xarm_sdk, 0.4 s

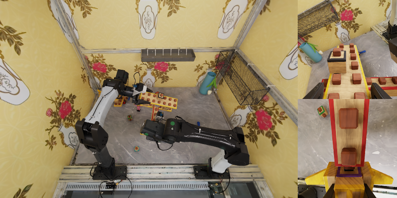R 153 45 232, 43 25 -87, -6 -95 -31, 30. L 316 63 362, -7 -95 -30, -91 19 -38, 62. Camera -141 58 882, 65 1 -76, 0 -100 -2
right.set_servo_cartesian([153.4, 44.6, 232.4, -160.6, -23.3, -11.2])
right.set_gripper_position(293)
left.set_servo_cartesian([316.2, 62.9, 361.6, -128.7, -61.2, -149.2])
left.set_gripper_position(596)

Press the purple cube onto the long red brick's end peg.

right.set_servo_cartesian([154.9, 43.0, 235.4, -160.8, -22.4, -10.5])
right.set_gripper_position(0)
left.set_servo_cartesian([316.0, 63.0, 361.6, -128.7, -61.1, -149.2])
left.set_gripper_position(206)
